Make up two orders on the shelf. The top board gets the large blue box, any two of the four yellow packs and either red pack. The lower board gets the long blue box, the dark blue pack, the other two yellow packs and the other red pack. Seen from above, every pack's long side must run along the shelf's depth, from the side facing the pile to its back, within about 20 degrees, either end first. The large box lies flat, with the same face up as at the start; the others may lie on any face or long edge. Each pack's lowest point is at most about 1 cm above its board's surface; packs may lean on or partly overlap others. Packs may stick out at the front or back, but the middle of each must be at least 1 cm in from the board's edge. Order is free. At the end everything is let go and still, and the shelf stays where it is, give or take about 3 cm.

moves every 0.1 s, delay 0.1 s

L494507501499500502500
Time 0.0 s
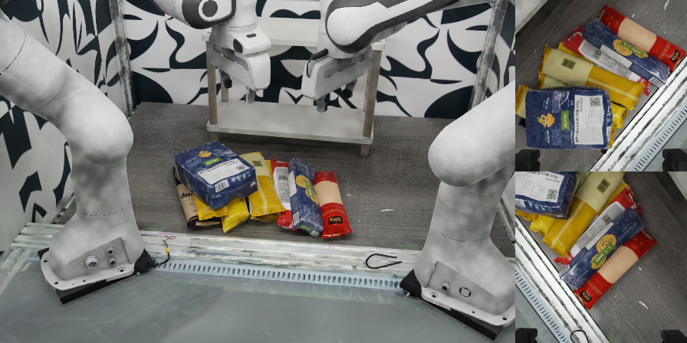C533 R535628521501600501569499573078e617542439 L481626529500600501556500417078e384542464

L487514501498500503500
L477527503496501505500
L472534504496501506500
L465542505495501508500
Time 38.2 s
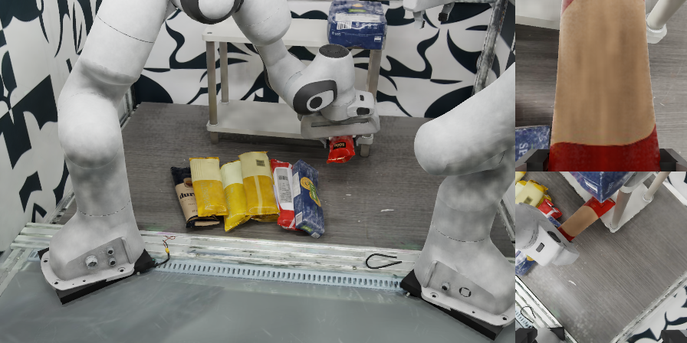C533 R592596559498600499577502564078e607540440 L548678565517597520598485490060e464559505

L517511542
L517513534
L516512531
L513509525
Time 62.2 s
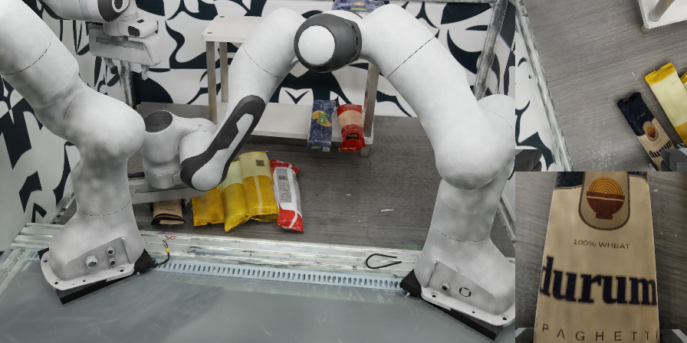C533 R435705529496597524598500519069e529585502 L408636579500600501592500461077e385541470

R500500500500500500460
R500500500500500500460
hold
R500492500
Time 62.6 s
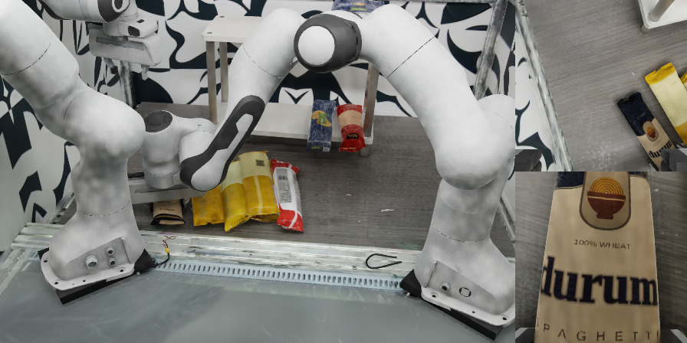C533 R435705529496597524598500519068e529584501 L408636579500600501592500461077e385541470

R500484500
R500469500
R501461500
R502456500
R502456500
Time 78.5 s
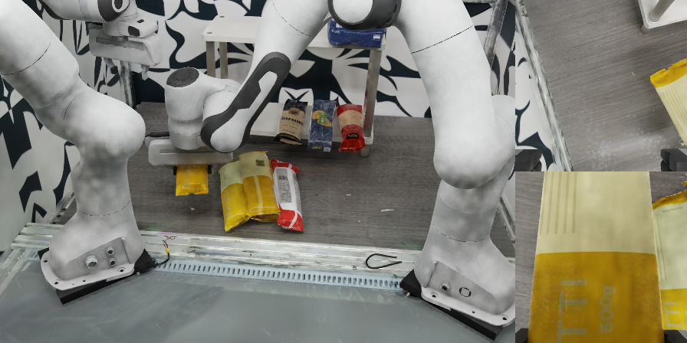C533 R452681535498597523600500507076e543562496 L408636579500600501592500461077e385541470

R501495500
R500497501
R500496501
R500496501
R499496501
R500497500
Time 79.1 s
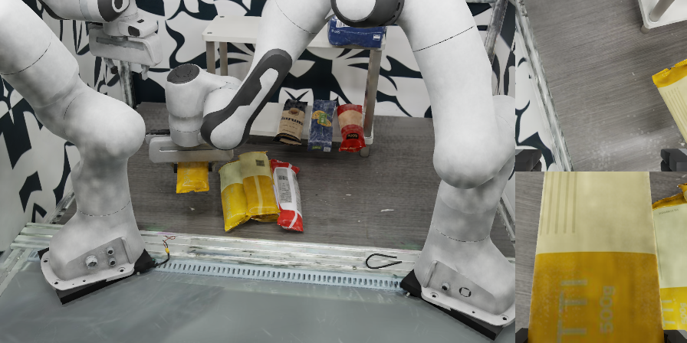C533 R452680534498597523600500507075e544561496 L408636579500600501592500461077e385541470

hold
hold
hold
R507499499500503499490
R514500498500506498490
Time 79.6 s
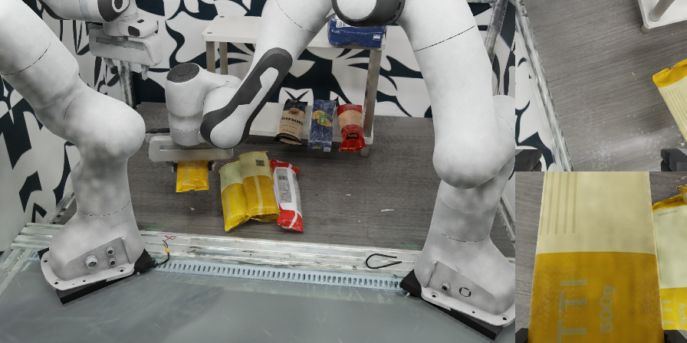C533 R453679534499597523600500506075e545561496 L408636579500600501592500461077e385541470

R527500504500510496490
R535500509501513495490
R538500528501510496490
R534501541501507498490
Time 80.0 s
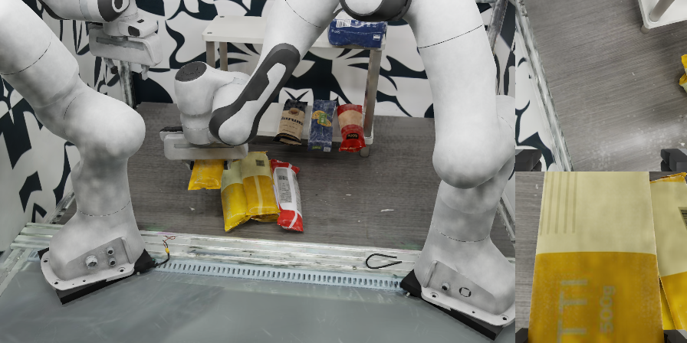C533 R465679538508597523599494491075e548558495 L408636579500600501592500461077e385541470

R529502553500503500490
R524503554
R519503553
R520503554
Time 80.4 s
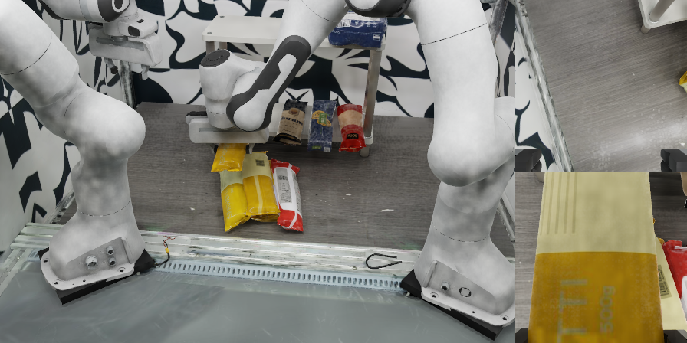C533 R477680559510597522599493487075e552558501 L408636579500600501592500461077e385541470

R520503553
R520504551
R516507544
R514510540e497516515
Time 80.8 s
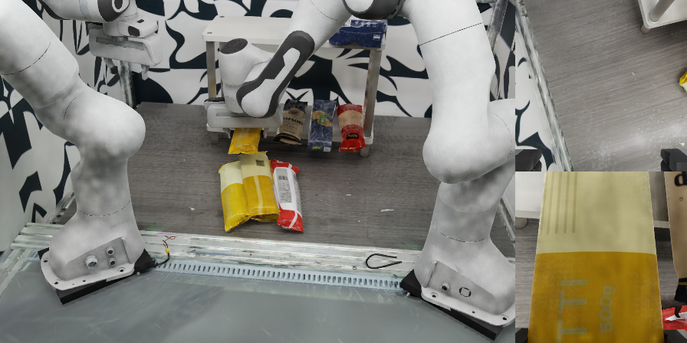C533 R487681581510597522599493487075e555562509 L408636579500600501592500461077e385541470

R511512534e496516513
R510511531
R507509525
R507507522
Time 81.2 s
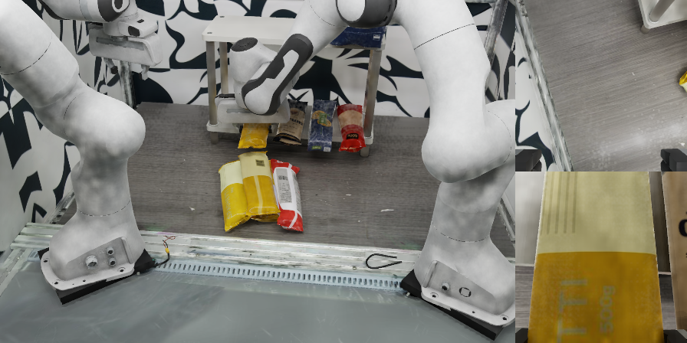C533 R492685595510597522599493487075e555568515 L408636579500600501592500461077e385541470

R504505515
R503504511
R501502505
R500502503
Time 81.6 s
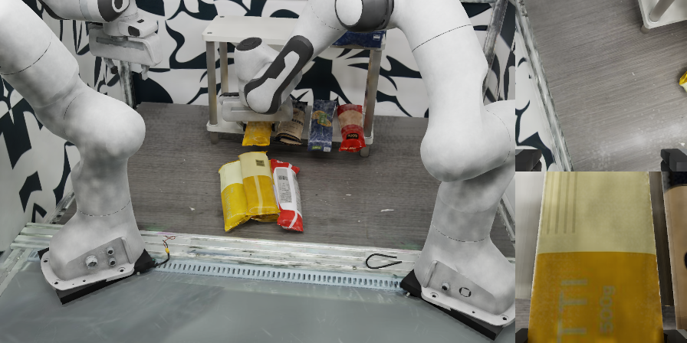C533 R494687600509597522599493487075e555571518 L408636579500600501592500461077e385541470

hold
hold
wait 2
R500503501500500500514
R500505500
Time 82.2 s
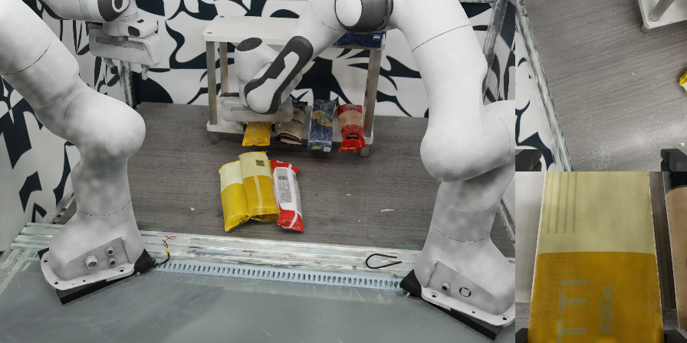C533 R494687601510597522599493487075e555571518 L408636579500600501592500461077e385541470

R500504500
R500503500
R501504500500500495500
R501506499499500490500
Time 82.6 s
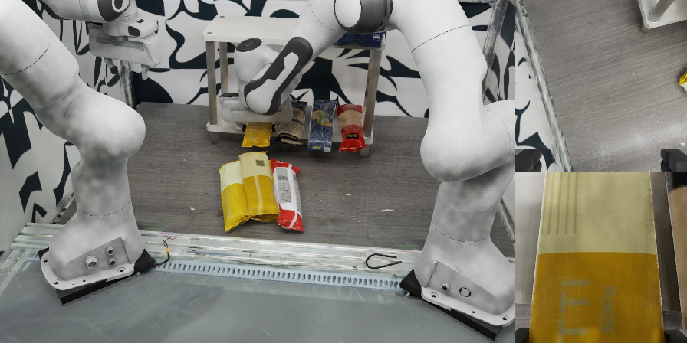C533 R494687601510597522599492487078e554572518 L408636579500600501592500461077e385541470

R501508499498501485500
R501510499498501485500
R501508501499500486500
R501507501499500487500
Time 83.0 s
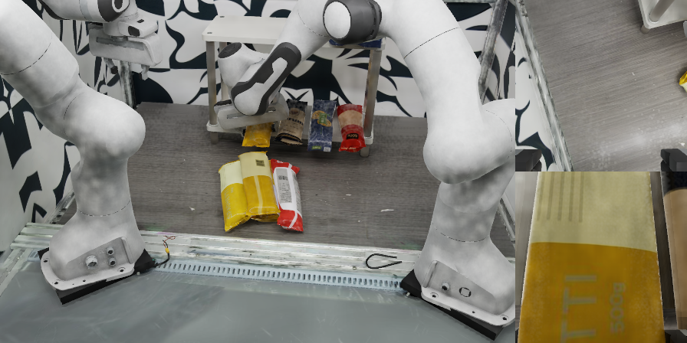C533 R495689600529594520595473488079e549577518 L408636579500600501592500461077e385541470

R501506501499500489500
R501506501499500492500
R497497499500500496500
R493488497
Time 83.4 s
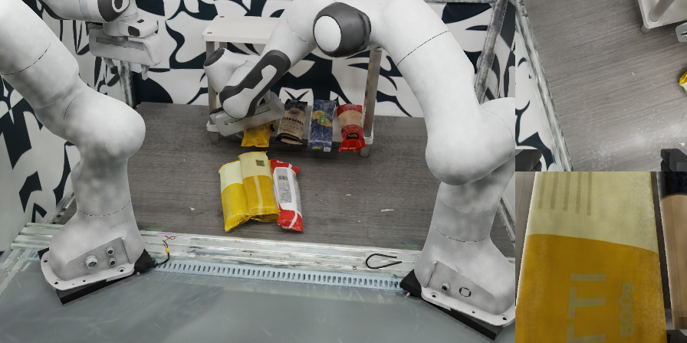C533 R495690601542589519591460488079e544581517 L408636579500600501592500461077e385541470

R487474493
R484467489
R485472471498498504500
R486482455497496508500
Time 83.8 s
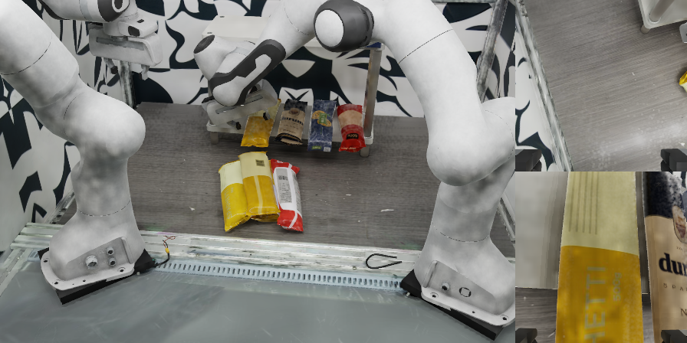C533 R488679597541589520591460489079e545576514 L408636579500600501592500461077e385541470

R488499443497494511500
R486509444498494511500
R482521447497494511500
R480523449497494511500
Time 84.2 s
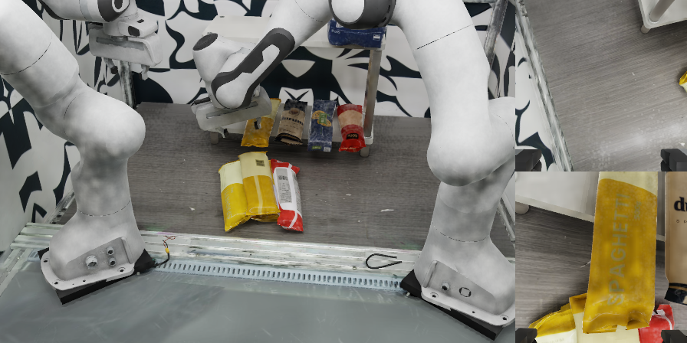C533 R481677575526595519596474498079e548565506 L408636579500600501592500461077e385541470

R480522452497495511500
R481521452498495510500
R483519457498495509500e493498490
R485517462498496508500
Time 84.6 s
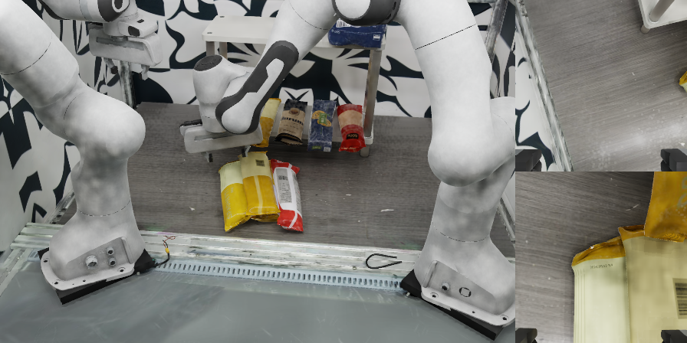C533 R472686555510598516599489508079e548563503 L408636579500600501592500461077e385541470

R489513471498497506500
R492511476499498505500
R494510483499499504500
R496509486499499503500
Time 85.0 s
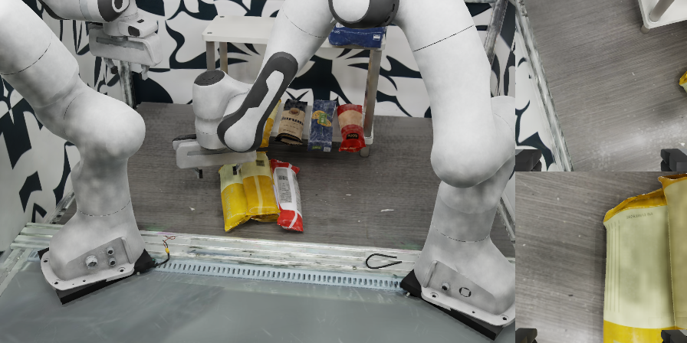C533 R467690543501599515599497512079e545563500 L408636579500600501592500461077e385541470

R499505494
R501502498
R501502499
R501502499
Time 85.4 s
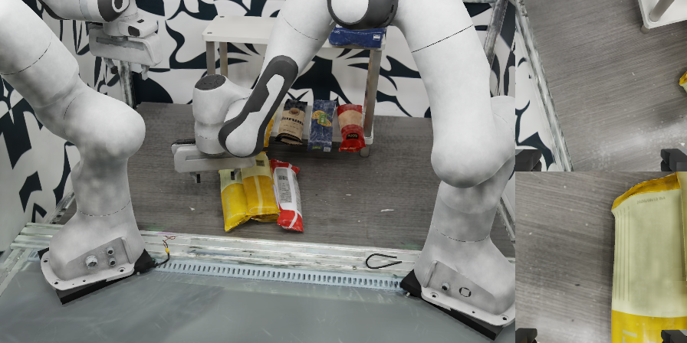C533 R466691541499599514599499513079e545563500 L408636579500600501592500461077e385541470

R501502499
R501502499
R501502499
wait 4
R500502502
R499505504500501500500
R498505505
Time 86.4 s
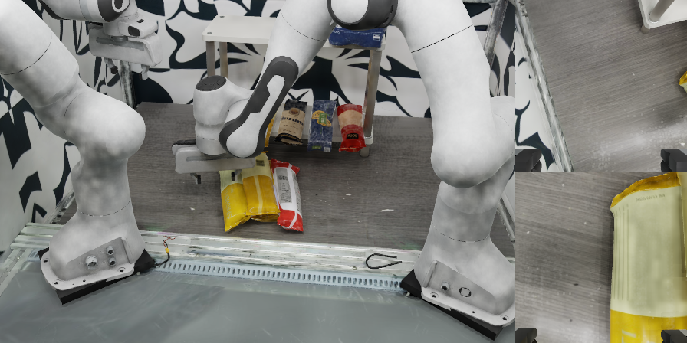C533 R466692541499599514599499513079e545564501 L408636579500600501592500461077e385541470

R498506504500501500500
R499505502
R499505502500501500500
R499506502
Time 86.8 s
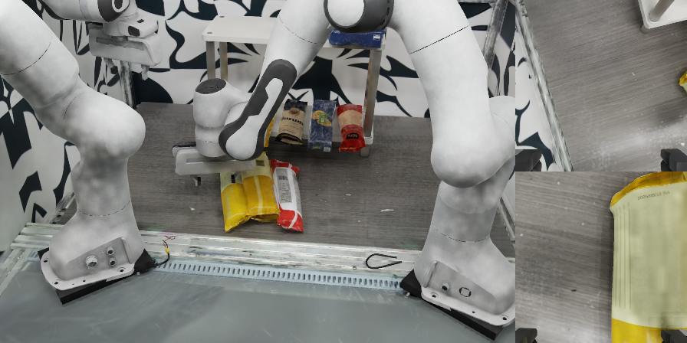C533 R466695542499599513599500511079e544566502 L408636579500600501592500461077e385541470

R499506501
R499506500
R499506501
R499508501
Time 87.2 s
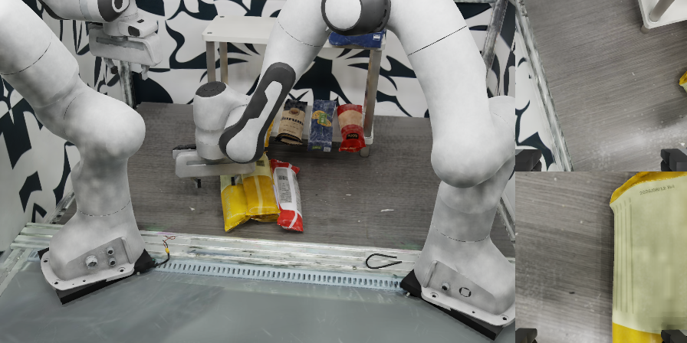C533 R466697542499599514599500511079e543567502 L408636579500600501592500461077e385541470

R499509501
R500500500
hold
hold
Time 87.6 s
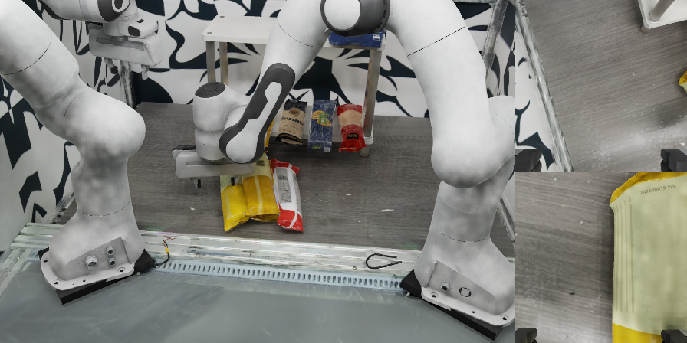C533 R465697543499599514599499511079e542567502 L408636579500600501592500461077e385541470

hold
R501503499
R501504499
R494504499
R487504498
R479504497
R476504496
R479505497
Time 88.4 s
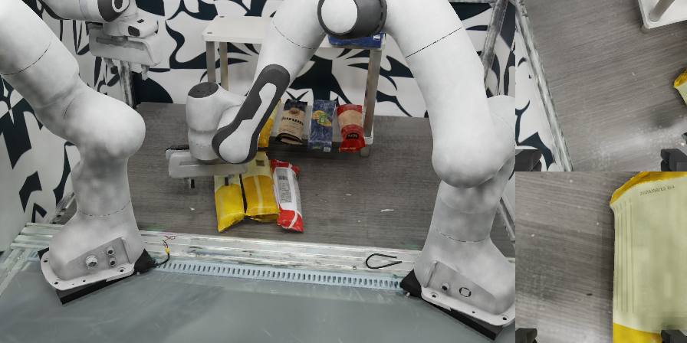C533 R460696542499599514599500511079e541569502 L408636579500600501592500461077e385541470

R481505497
R488498498
R493490498
R510492487503502493500
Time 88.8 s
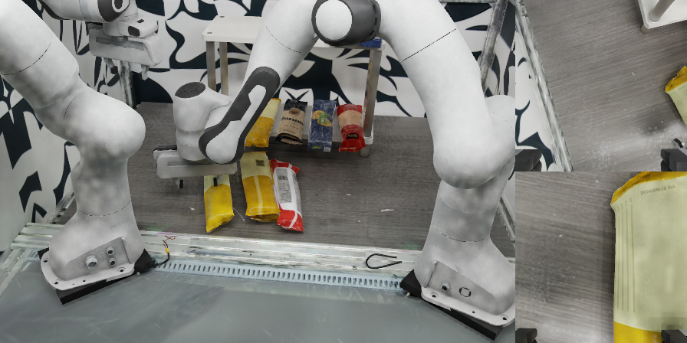C533 R454696541499599514599500511079e538571501 L408636579500600501592500461077e385541470

R523496476507504486500
R527501467509505483500
R525501469509505484500
R516499488505503491500
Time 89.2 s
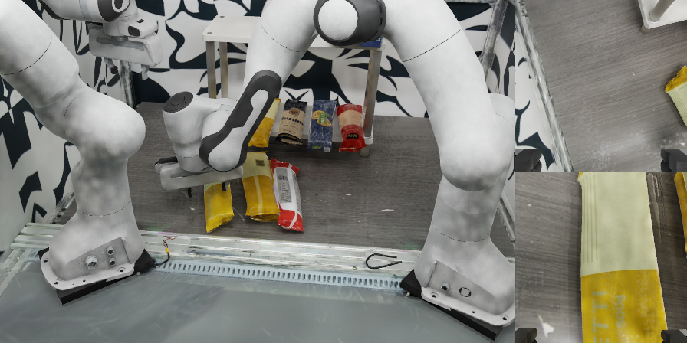C533 R462695531518596522598480504079e537567493 L408636579500600501592500461077e385541470

R504498499
R500499505
R501500502
R499500498
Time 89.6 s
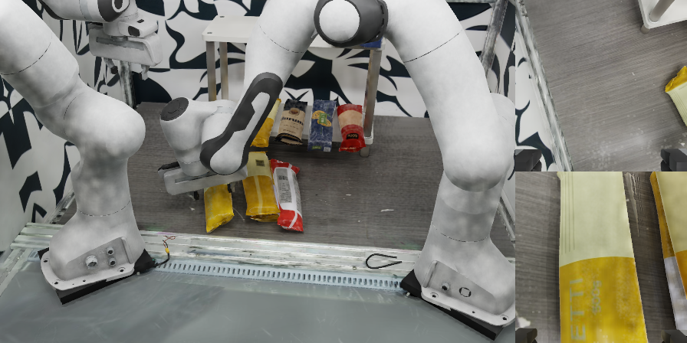C533 R465695530523594525597476502079e536566491 L408636579500600501592500461077e385541470

hold
hold
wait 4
R502502500500496499500
R503504501500492499500
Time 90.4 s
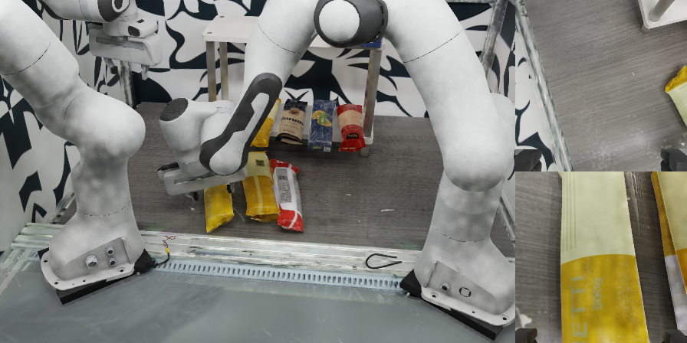C533 R465695529523594525597475503079e536566491 L408636579500600501592500461077e385541470

R504505501500494500500
R503506501
R502506501500499501500
R501506501
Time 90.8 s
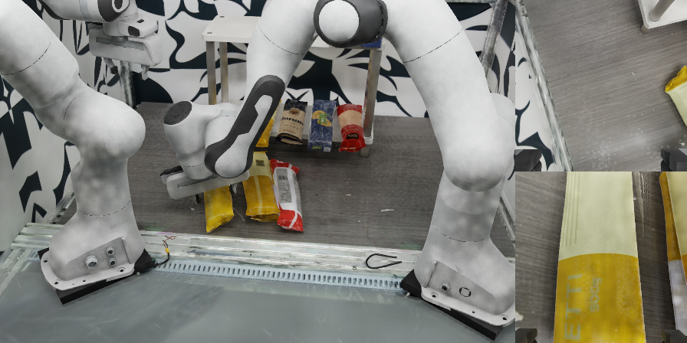C533 R466697530522594526596475510079e536567491 L408636579500600501592500461077e385541470

R502507501
R502507500
R501506500
R501506500
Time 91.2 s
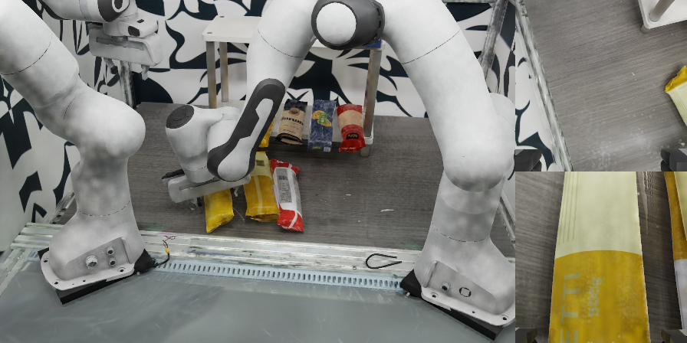C533 R467699530522594526596475510079e535568491 L408636579500600501592500461077e385541470

R502506501
R501506500
R500504500
hold
